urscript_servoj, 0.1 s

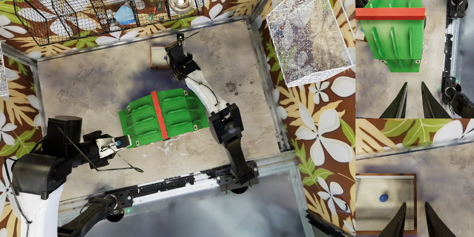R joints 17 143 120 -32 17 23, 600 -161 44, 59 -11 -80, -18 -98 0, 35. L joints -21 91 104 -92 23 64, 252 137 283, 3 -42 -90, -100 -6 -1, 27. Camera 248 -70 867, 8 -2 -100, -21 -98 0
servoj([0.3019, 2.5023, 2.0924, -0.5555, 0.2884, 0.4074]) # right
rq_move(160) # right
servoj([-0.3663, 1.5840, 1.8229, -1.6099, 0.4099, 1.1106]) # left
rq_move(180) # left

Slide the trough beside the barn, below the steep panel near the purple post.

servoj([0.2926, 2.5408, 2.1330, -0.5495, 0.2733, 0.3958]) # right
rq_move(159) # right
rq_move(178) # left
